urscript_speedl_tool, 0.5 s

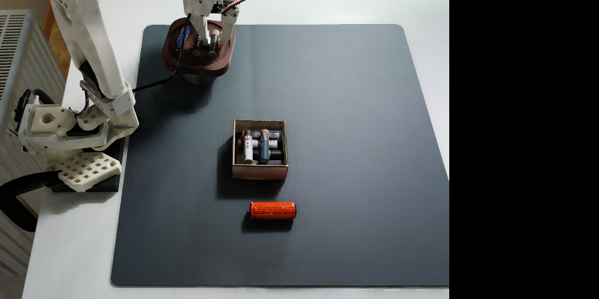R -5 409 415, 1 100 1, -100 1 9, 10. Camera 476, 0 85 52, 100 0 0

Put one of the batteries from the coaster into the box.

speedl(in_tool([0.083, -0.050, -0.043, -0.02, 0.01, -0.04]), a=5)
rq_move(249)
